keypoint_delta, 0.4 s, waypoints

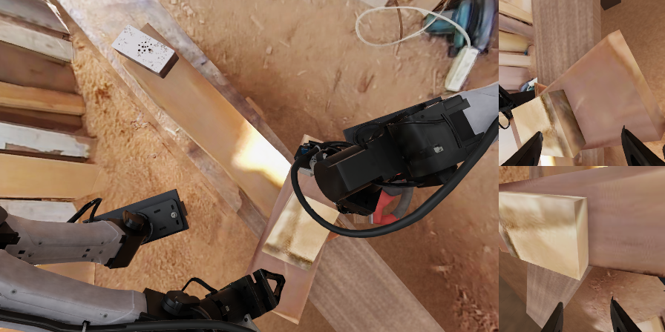R 153 595 -29, -8 91 -40, 42 40 82, 43. L 3 606 -199, 59 81 4, -67 52 -53, 75. Camera 717, -4 100 5, 100 4 0

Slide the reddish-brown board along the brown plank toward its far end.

R514493485484520543479502541 L521480480451510512480530456
